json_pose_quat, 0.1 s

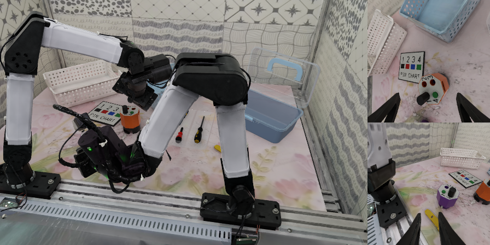R 47 117 128, 60 75 -28, 79 -62 2, 28. L 305 57 138, 60 29 -75, -16 -87 -47, 85. Camera -486 -237 638, 80 13 -59, 16 -99 0
{"right": {"position": [0.047, 0.117, 0.128], "rotation": [0.253, -0.717, -0.356, -0.543], "gripper": 0.028}, "left": {"position": [0.305, 0.057, 0.138], "rotation": [0.206, -0.923, 0.150, -0.290], "gripper": 0.085}}

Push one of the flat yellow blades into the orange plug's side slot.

{"right": {"position": [0.050, 0.115, 0.127], "rotation": [0.252, -0.717, -0.357, -0.542]}, "left": {"position": [0.310, 0.052, 0.144], "rotation": [0.184, -0.922, 0.256, -0.225], "gripper": 0.086}}
